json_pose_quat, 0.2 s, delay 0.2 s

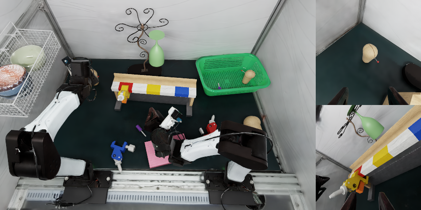R 244 22 194, 98 20 -6, 9 -64 -76, 33. L 400 347 225, 76 34 -56, 54 -80 25, 56. Camera -153 -1 861, 54 1 -84, 2 -100 0
{"right": {"position": [0.244, 0.022, 0.194], "rotation": [0.352, -0.688, 0.238, -0.589], "gripper": 0.033}, "left": {"position": [0.400, 0.347, 0.225], "rotation": [0.026, -0.826, -0.312, -0.469], "gripper": 0.056}}

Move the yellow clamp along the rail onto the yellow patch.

{"right": {"position": [0.194, 0.087, 0.158], "rotation": [0.419, -0.607, 0.369, -0.566], "gripper": 0.031}, "left": {"position": [0.380, 0.281, 0.223], "rotation": [0.018, -0.930, -0.208, -0.302]}}
